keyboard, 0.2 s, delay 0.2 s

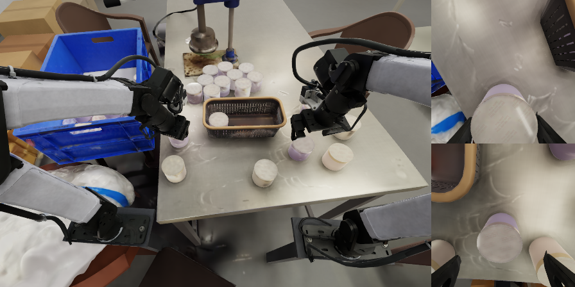R 260 463 332, -3 99 13, 99 1 16, 92. L -143 503 384, 13 93 34, 93 0 -37, 66. Camera 562, -2 83 55, 100 3 0

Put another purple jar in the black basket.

L> x11
